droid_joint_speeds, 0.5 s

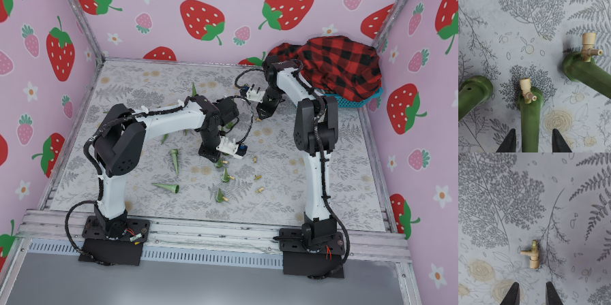R joints 16 134 116 -65 -8 -51, 459 -151 46, 6 15 -99, 92 -39 -1, 22. L joints -46 114 87 -60 7 55, 253 14 61, -6 -12 -99, -98 20 3, 30. Camera -186 -38 876, 49 1 -87, 6 -100 2

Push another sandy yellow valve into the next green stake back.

[0.00, 0.00, -0.01, 0.01, 0.00, 0.00, 0.76, -0.01, 0.21, 0.71, -0.54, -0.06, 0.07, 0.63]
